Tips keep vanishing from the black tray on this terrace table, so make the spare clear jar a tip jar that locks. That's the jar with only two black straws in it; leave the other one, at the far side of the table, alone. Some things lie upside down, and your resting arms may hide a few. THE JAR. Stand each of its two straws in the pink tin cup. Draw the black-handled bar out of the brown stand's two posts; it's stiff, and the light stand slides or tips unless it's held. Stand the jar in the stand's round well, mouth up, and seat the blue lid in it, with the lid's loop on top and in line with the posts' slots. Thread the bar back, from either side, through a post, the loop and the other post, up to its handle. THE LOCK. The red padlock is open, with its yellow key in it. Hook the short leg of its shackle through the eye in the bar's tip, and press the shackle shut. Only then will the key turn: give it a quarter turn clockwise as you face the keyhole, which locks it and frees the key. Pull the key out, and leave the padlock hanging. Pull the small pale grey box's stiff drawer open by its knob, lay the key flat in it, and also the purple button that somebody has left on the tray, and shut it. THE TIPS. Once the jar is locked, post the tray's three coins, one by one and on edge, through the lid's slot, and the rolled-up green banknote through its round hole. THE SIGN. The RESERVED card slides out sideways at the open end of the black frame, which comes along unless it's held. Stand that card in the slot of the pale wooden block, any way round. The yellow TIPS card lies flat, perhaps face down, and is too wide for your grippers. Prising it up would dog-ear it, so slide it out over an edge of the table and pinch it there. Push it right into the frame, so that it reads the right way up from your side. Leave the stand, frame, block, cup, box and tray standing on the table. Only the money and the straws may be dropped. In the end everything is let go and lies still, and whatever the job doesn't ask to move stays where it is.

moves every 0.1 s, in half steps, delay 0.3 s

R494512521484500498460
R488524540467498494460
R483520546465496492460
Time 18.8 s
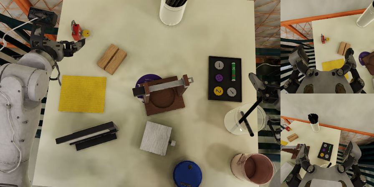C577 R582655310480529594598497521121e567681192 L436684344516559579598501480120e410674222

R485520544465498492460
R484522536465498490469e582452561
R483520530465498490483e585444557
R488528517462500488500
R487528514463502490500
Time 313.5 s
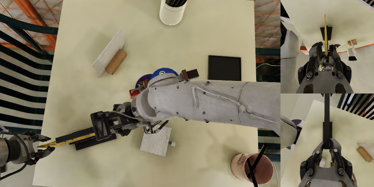C577 R471693272433571478469500595017e566593264 L427699258547587515472499596020e366576223

L498522498505500477500
L490528497506498479500
L492518499503498488500
L494516497501498490500
L496516498503500488500
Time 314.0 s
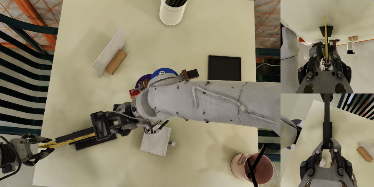C577 R471693272433571478469500595017e566593264 L426706257566572520472499596020e360589219

L494518501503498488500
L494516503505498487500
L496516500504500485500
L496512500501498492500
L496506502
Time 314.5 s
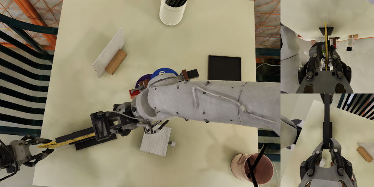C577 R471693272433571478469500595017e566593264 L425710257574563523471500596020e357599214

hold
L498502500500500500480
L498502500500500500480
L498502500500500500490
hold
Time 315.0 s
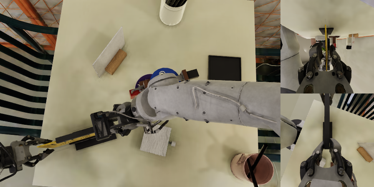C577 R471693272433571478469500595017e566593264 L425712257578558524471500596016e357605211

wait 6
L519500506
L542500513
L533498510
L531496508
L533496510
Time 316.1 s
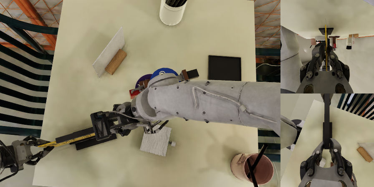C577 R471693272433571478469500595017e566593264 L427712258578558524471500596003e356606210

L535496510
L523496507
L519496506
L521496506
L521496506
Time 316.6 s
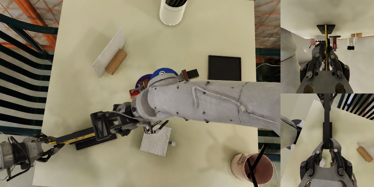C577 R471693272433571478469500595017e566593264 L434712260578558524471500596003e356612208

L517496506
L515496504
L515496504
L519496504
L519496504
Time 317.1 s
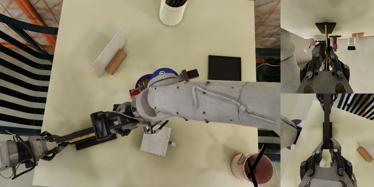C577 R471693272433571478469500595017e566593264 L438712261578558524471500596003e357614207

L512496503
L508496501
L506496501
L506496501
L506496501
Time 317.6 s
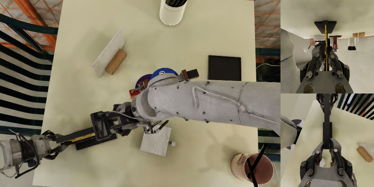C577 R471693272433571478469500595017e566593264 L440712262578558524471500596002e357616206

L506496501
L506496501
L506496501
L506496501
L506496501
L506496501
L506496501
L506496501
L510496501
L512496503
L512496503
L510496501
L510496501
L510496501
L510496501
L510496501
L510496501
L510496501
L510496501
L510496501
L510496501
L510496501
L510496501
L506498501
L504500500
L504498500500500498519
L504498500500500498519
L502498500500500498514
